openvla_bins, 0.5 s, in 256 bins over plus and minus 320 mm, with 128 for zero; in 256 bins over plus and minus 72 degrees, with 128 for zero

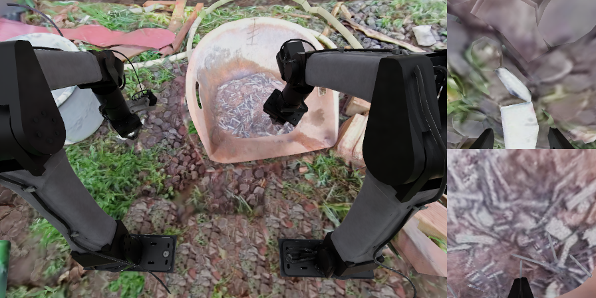R 161 -86 642, -6 30 95, 82 56 -13, 1. L -297 -57 653, -11 46 88, 70 66 -26, 52. Camera 598, -1 -36 -93

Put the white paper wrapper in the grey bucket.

128 128 128 128 128 128 0 128 129 128 127 129 128 28
